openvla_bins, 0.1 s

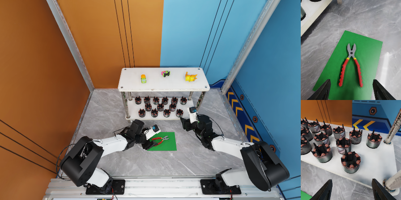R 230 113 895, -33 -39 86, 93 -27 23, 64. L 23 243 860, 71 22 67, 36 71 -61, 69. Camera 874, 0 -66 -76

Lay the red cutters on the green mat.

130 130 123 128 128 127 172 125 126 124 128 128 128 186
